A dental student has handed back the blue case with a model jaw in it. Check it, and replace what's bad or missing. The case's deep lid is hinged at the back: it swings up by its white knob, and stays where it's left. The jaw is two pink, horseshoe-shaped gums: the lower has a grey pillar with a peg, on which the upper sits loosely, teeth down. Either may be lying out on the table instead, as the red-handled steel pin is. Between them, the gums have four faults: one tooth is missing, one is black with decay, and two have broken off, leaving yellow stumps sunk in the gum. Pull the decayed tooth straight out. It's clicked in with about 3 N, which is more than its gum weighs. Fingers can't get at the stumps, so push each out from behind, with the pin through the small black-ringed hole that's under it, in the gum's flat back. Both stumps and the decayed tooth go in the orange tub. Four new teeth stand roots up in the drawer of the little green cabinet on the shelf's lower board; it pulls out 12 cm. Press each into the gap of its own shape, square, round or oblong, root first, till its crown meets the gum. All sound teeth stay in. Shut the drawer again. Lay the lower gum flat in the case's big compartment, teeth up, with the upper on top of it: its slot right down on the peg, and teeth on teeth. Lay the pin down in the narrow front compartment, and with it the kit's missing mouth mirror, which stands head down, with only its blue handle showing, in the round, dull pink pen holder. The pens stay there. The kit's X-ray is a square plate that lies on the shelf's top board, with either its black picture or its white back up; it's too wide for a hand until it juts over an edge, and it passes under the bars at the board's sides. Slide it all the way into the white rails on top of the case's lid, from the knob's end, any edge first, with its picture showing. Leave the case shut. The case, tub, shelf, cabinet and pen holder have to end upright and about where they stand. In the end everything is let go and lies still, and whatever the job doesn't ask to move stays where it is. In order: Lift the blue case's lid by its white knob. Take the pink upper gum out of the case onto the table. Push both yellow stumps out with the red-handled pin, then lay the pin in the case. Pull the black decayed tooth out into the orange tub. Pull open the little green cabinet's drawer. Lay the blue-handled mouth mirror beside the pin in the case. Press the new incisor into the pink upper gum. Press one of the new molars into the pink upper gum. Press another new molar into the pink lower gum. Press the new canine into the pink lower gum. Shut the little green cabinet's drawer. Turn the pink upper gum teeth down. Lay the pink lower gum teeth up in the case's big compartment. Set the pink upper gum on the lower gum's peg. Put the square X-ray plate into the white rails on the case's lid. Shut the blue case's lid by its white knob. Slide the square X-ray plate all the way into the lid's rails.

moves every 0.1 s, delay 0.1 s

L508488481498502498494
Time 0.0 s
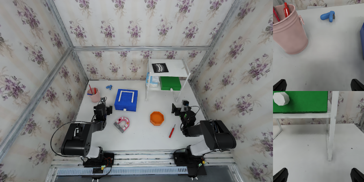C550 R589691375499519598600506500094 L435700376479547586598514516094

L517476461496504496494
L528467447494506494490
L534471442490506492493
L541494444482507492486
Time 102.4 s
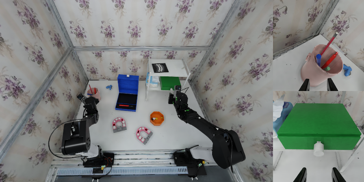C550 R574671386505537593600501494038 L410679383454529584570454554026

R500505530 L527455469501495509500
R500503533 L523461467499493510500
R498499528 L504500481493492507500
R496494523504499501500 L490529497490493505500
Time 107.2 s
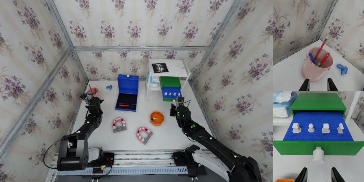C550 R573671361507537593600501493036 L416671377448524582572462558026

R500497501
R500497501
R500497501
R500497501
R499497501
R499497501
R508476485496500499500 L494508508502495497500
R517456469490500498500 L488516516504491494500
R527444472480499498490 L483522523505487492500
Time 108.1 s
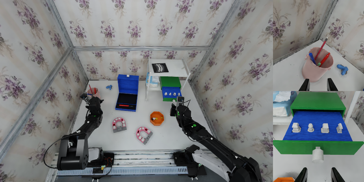C550 R574663359507538592600500492036 L415675379446526580570461560026

R535455480469499497490 L480517526508485491500
R530501512460498496490 L478504526512485492500
R515543537455494498495 L477500525513486493500
R501565545460491501495 L476498524510490495500
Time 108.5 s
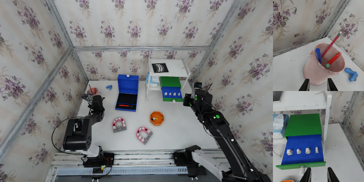C550 R587648367513561578599499484022 L409684387438530573557454568026

R494556542471491504500 L476498523508493497500
R492539527485492504500 L478497521506496499500
R493525522495494504500 L482498521505498500500
R495517513498495502500 L488498518504500500500
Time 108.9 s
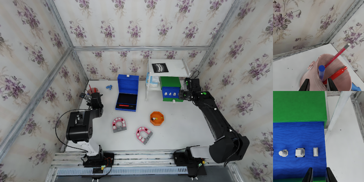C550 R586661377508576565599499488020 L403685392434528570553451569026

R496512508499496502500 L491498516503501500500
R497510502499497501500 L494496511503501500500
R498509500499497501500 L496496509
R498510499498497500500 L498497507
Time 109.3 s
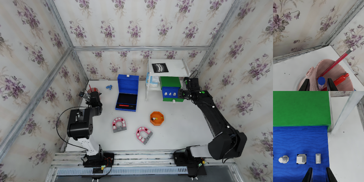C550 R586662379506575566599500490020 L401685394434528570552450569026

R499510498498497500500 L498497507
R499508498 L498497506
R499505498 L498498506
R499502499 L498498505
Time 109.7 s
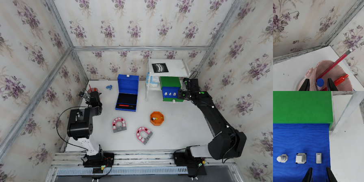C550 R586664379505576565600500492020 L401685395434527571552449568026

L499499503
L500498502500500501474
L500499501500500501474
L500500500500500501491
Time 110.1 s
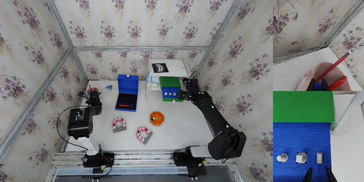C550 R585664379505576565600500492020 L401684396435526571553449568009

L500501500500500500492
L501500499500500500492
L501500499
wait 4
R501504506 L500495499500500500506
R501508512 L500488499
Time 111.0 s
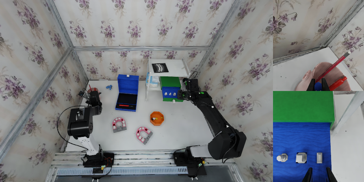C550 R585664379505576565600500492020 L401684396435526571553449568009

R501511515 L501480500
R501514515 L501470500
R501513512 L500461500
R501511510 L500459499
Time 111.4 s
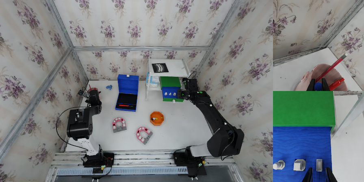C550 R586667382505576565600500492020 L401678396435526571553448567009

R501508508 L500461498
R500507506 L501464497
R500506504 L501465497497500500500
R500506503 L501464496497500500500
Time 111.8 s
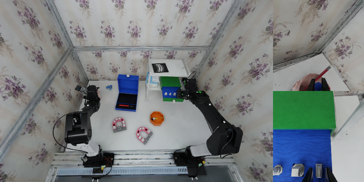C550 R586667383505575566600500492020 L401667397435524572553447566009

R500506503 L501462496
R500506502 L501460495
R500506502 L501458495
R500503501 L501458494
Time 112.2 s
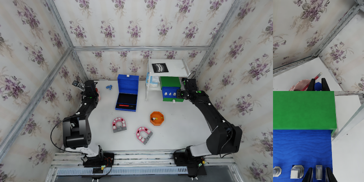C550 R586668384505576565600500492020 L401654397435524572553447566009

L501471494497500500500
R500500500500500500495 L501485493497500499500
R500500500500500500495 L501497493496500499500
R500500500500500500492 L501499494497500499500
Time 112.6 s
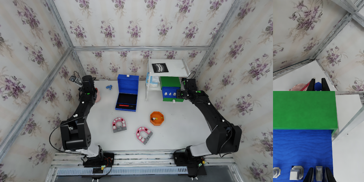C550 R586669384505576565600500492016 L401648397435526571553448567009

R500500500499500500493 L501495496
R500500500499500500494 L501493496
R500500500500500500495 L501491497
R500499500500500500495 L501491498
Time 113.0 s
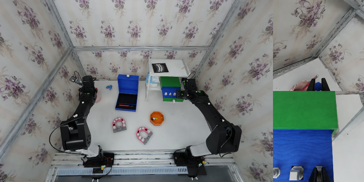C550 R586669384505576565600500492007 L401649396435528571553450569009

R500500500500500500495 L500493499
R500500500500500500495 L500498500
R500499500500500500495
R500496500500500500506
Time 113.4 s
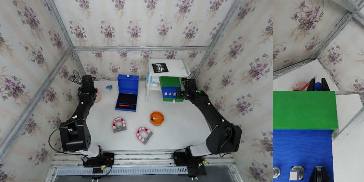C550 R586669384505576565600500492007 L401646396435526571553449568009

R500493500
R500489500
R500486500
R500480498
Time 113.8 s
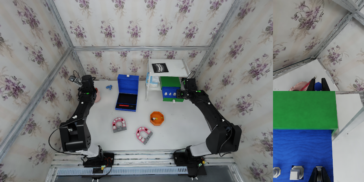C550 R586668384505576564600500492007 L401646396435526571553448568009

R500478496
R500482496
R500484495
R500485494
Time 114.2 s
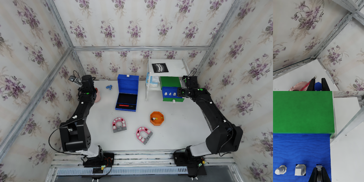C550 R586663383505577564600500492007 L401646396435526571553448568009

R500484494
R500482495
R500483494
R499482494
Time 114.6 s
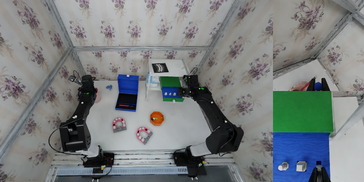C550 R586661382505577563600500492007 L401646396435526571553448568009

R499482494
R499483495
R499486496
R499489496
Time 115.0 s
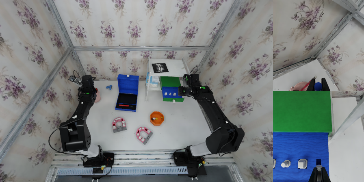C550 R586659382505578563600500492007 L401646396435526571553448568009

R499489497
R499488497
R499488498
R499488498
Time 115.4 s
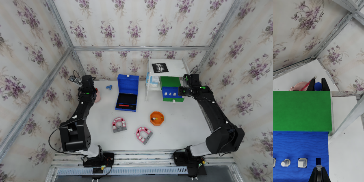C550 R586658382505577563600500492007 L401646396435526571553448568009

R500490498
R500494498
R500498499
hold
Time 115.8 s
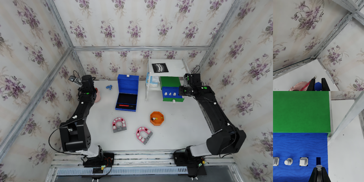C550 R586656381505576565600500492007 L401647396435526571553448568009

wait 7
L524498490493500490500
L548496480486500480500
L562496468480500473500
L562500455476499470500
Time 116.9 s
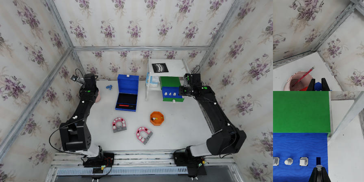C550 R586656381505576565600500492007 L413644396442540571548446569009

L549523447470497468500
L543541446465498467500
L542552453464498466500
L544555457464499466500
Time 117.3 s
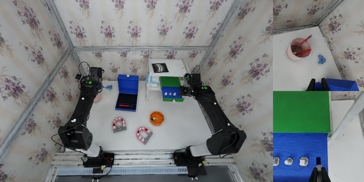C550 R586656381505576565600500492007 L429650385463574556531452582009

L546551461465499465500
L547545464468498464500
L548543470469497464500
L549543474469496464500
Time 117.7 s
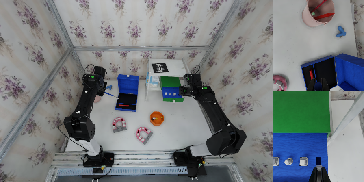C550 R586656381505576565600500492007 L441663380488593535519468593009

L549548484470497465500
L548553491471497466500
L542557497474498469500
L537557503478498472500
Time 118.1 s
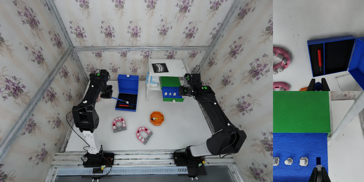C550 R586656381505576565600500492007 L455682380519598508511490599009

L529551503484499478500
L523546502488499482500
L515540497492499488500
L509537496495499492500
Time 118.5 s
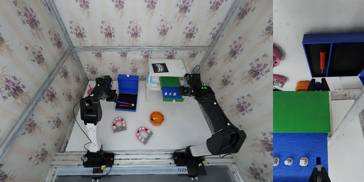C550 R586656381505576565600500492007 L463700383536593496510500599009

L504523495496499495500
L502511496497499497500
L500502496497499498500
L499500492495499498500
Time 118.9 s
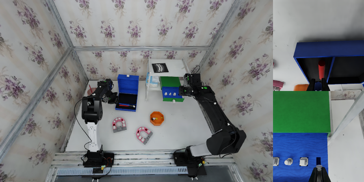C550 R586656381505576565600500492007 L464706384539592498510498599009

L499500490494499499500
L499500489494499499500
L499500489494499499500
L500500490495499499500
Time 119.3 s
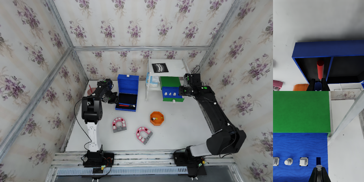C550 R586656381505576565600500492007 L464706383540592496509500600009

L500500493496500500500
L500501496
L500501498
hold
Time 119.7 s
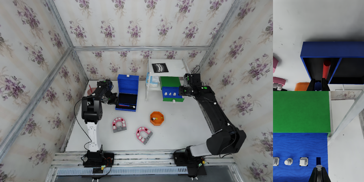C550 R586656381505576565600500492007 L464706381540591493509504599009

L500498502
L500498502
L500498502
L500498502
L500498502
L500498502
L500498502
hold
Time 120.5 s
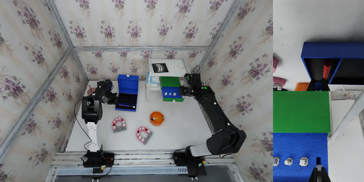C550 R586656381505576565600500492007 L464706381540591493509504600009

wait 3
L501504501500500499500
L502508503
L503512503
L503516503500499498500
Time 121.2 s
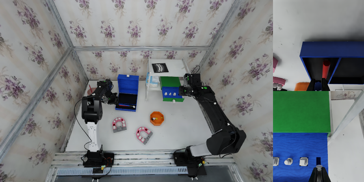C550 R586656381505576565600500492007 L464706382540591494509503600009

L502515502
L502516499
L503516498
L502517498
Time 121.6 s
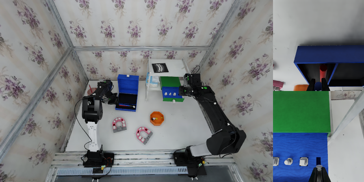C550 R586656381505576565600500492007 L464709383540591495509502600009

L502515498
L502515498
L502515497
L502514497
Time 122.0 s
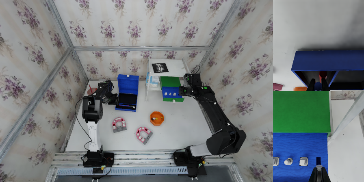C550 R586656381505576565600500492007 L464711383540591495509501600009

L502512497
L502510497
L502509496
L502509496497499499500
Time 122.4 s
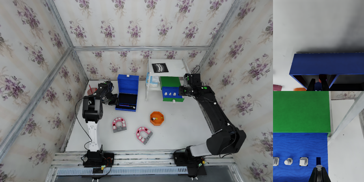C550 R586656381505576565600500492007 L464712383541591495509501600009

L502509496497499499500
L501508496
L500507497
L500507497
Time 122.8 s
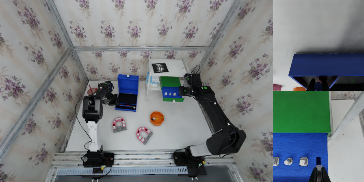C550 R586656381505576565600500492007 L465712383542590495508502600009

L499507497
L499506497
L498506497
L498506497
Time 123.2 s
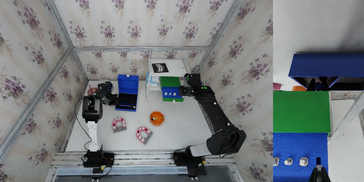C550 R586656381505576565600500492007 L465712383543590495508502600009

L498506497
L498506497
L498506497
L498506497
L498506497
R481489494505501513500 L498502497
R462478488510501525500 L498499496
R445470481513500536500 L497499494499499502500
R438460478516499543500 L497499492499498502500
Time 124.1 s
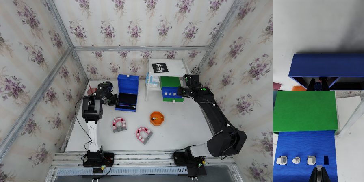C550 R575654377490572569597521492007 L465712383544590496507501600009

R437461480514498546500 L497500492499497502500
R437466482510497548500 L497502491498497502500
R435472483506494548500 L497504492497498502500
R435474482504491548500 L497506492497499503500
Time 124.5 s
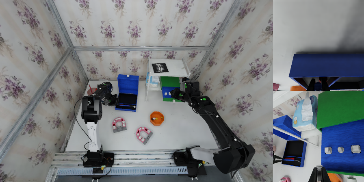C550 R559649371464558573583556497007 L465712383545589498504500600009

R435475481502488548500 L497507492497500503500
R436474480500486547500 L497507492497500503500
R436475479498483546500 L497507492496500503514
R436476478496481545500 L497507492496500503508
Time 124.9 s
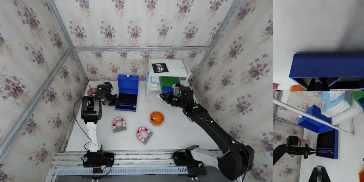C550 R539650365435540565552586499007 L465712383545589498504500600013

R439479478495479541500 L497507493497501504500
R441484479494478538500 L497507496498501504500
R448487481494478533500 L497507495498501504500
R453488481494479530500 L497507495498501504500
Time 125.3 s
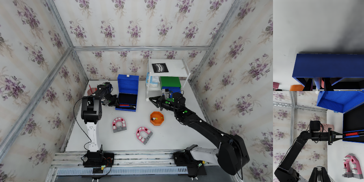C550 R521654359414520547519598494007 L465712382545589497504501600017

R471481486499485522500 L497490495498501504500
R485476489503491515500 L497473495498501504500
R496473493506495510500 L499458494500502503500
R499478495506497506500 L503443495504502500500
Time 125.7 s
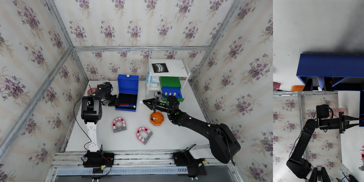C550 R514652357407507536504600491007 L464710381543590494504505600017

R499485496504498504500 L513436488518506494500
R500488497503499503500 L523429480530511489500
R500490497503499502500 L532424475541515484500
R500492498 L537423484549517480500
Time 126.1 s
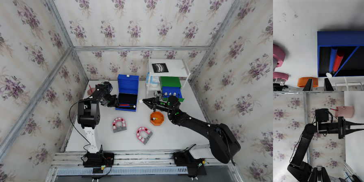C550 R514650356407504535501600492007 L470696370550586507511486598017

R500494498 L539428490552518479505
R500495499 L539430492553518478505
R500496499 L540427493554519478505
R500498500 L540422491556519478500
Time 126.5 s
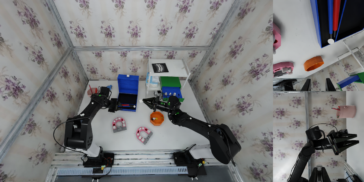C550 R514649356406503535501600493007 L478686362565571527517452586023

L541418490557519478500
L540416486557519478500
L538415485556518478500
L536414483555518478500
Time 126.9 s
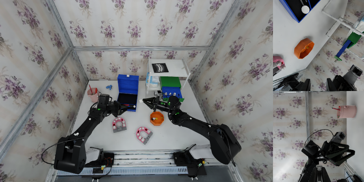C550 R514649356406503535501600494007 L490673355581543539516419556024

L533417484551516480505
L531419484548514481505
L533429493540510485500
L536439500532507488500
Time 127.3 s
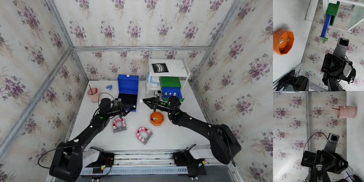C550 R514649356406503535501600494007 L500661351591517537508404525028

L525451504524503491500
L512455506519499493500
L502452504519498493500
L499453503518498494500
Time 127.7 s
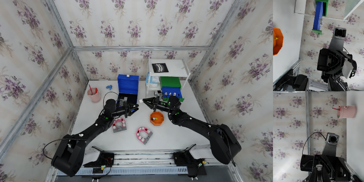C550 R514649356406503535501600494007 L507660351593513534506402519028

L499455502517499494500
L500456501516500494500
L500460500515500495500
L499473498510500496500
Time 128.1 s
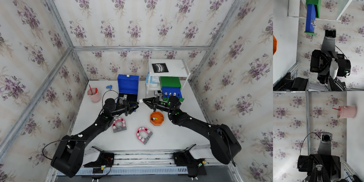C550 R514649356406503535501600494007 L507651352593504536502400507028

L499488498505500499500
hold
L500504501
L500504501
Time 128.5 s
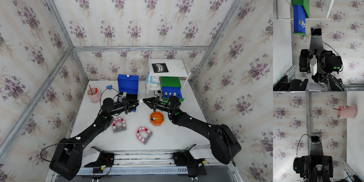C550 R514649356406503535501600494007 L507648351593502536501400504028

L500504501
L500504501
L500503501
L500503501
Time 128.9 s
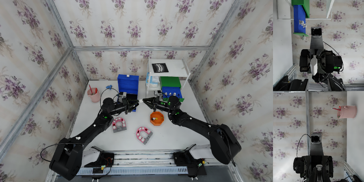C550 R514649356406503535501600494007 L507649351593502536501400504028

L500502501
L500502500
hold
hold
